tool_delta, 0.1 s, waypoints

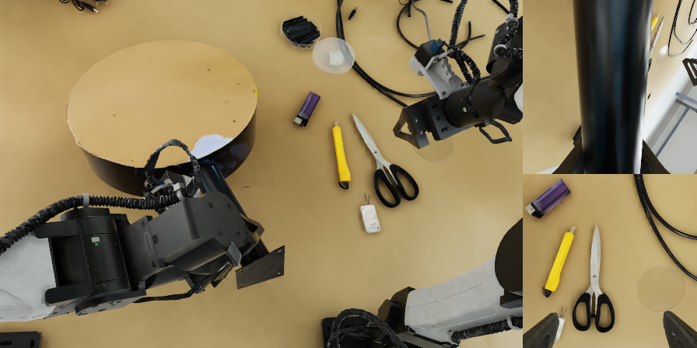R 359 585 370, -16 94 30, 89 1 46, 93. L 56 553 144, 63 71 32, 52 -69 51, 40. Camera 712, 13 91 40, 99 -14 0

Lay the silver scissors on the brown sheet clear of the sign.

R500500502500499500501 L493497522493506500460
